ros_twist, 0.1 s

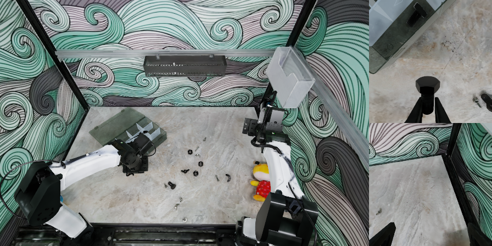R 400 -400 245, 76 -15 -64, -20 -98 0, 92. L 267 133 91, 23 2 -97, 9 -100 0, 15. Camera -109 -85 866, 64 1 -76, 1 -100 -1

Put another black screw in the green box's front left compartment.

right_twist: {linear: {x: 0.000, y: 0.000, z: 0.000}, angular: {x: 0.00, y: 0.00, z: 0.00}}
right_gripper: {position: 0.092}
left_twist: {linear: {x: 0.084, y: 0.073, z: 0.044}, angular: {x: -0.08, y: 0.15, z: -0.66}}
left_gripper: {position: 0.000}
